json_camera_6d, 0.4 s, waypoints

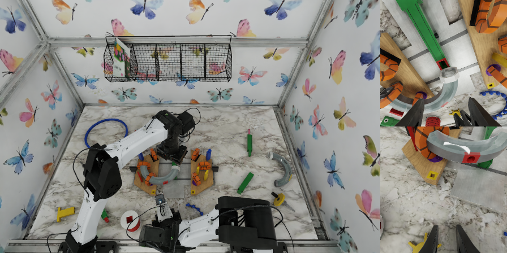R -100 331 823, -25 -17 95, 94 -27 20, 25. L -69 139 863, 0 63 78, 90 34 -27, 58. Camera 883, 0 -63 -78
{"right": {"position": [-0.100, 0.331, 0.823], "rotation": [-0.223, -0.947, -0.233, 0.941, -0.271, 0.200], "gripper": 0.025}, "left": {"position": [-0.069, 0.139, 0.863], "rotation": [0.438, -0.699, 0.566, 0.899, 0.341, -0.274], "gripper": 0.058}}

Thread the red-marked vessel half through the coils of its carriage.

{"right": {"position": [-0.100, 0.330, 0.823], "rotation": [-0.222, -0.947, -0.234, 0.942, -0.270, 0.201], "gripper": 0.026}, "left": {"position": [-0.060, 0.146, 0.878], "rotation": [0.170, -0.749, 0.641, 0.985, 0.151, -0.086], "gripper": 0.059}}
